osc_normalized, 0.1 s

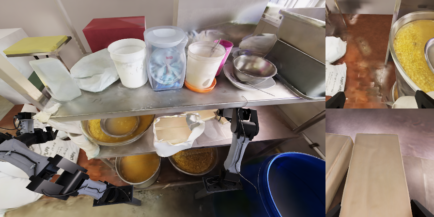R 444 -560 35, 25 -78 -57, -95 -31 0, 84. L 274 583 307, 84 -1 -54, 0 -100 2, 92. Camera -101 26 827, 65 -4 -76, -9 -100 -2

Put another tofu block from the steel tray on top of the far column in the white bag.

[0.000, 0.000, 0.000, 0.000, 0.000, 0.000, -0.72, 0.000, 0.000, 0.000, 0.000, 0.000, 0.000, -1.00]
